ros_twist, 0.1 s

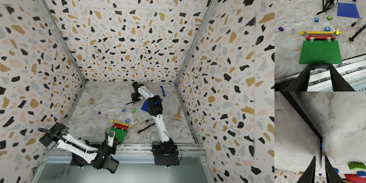R 447 -43 16, 0 29 -96, -92 -39 -12, 22. L 49 94 90, 74 -19 -64, -24 -97 1, 47. Camera -133 -52 872, 64 -3 -76, 0 -100 4

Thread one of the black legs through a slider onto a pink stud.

right_twist: {linear: {x: -0.007, y: 0.002, z: -0.006}, angular: {x: 0.03, y: 0.04, z: 0.00}}
right_gripper: {position: 0.000}
left_twist: {linear: {x: 0.000, y: 0.000, z: 0.000}, angular: {x: 0.00, y: 0.00, z: 0.00}}
left_gripper: {position: 0.003}
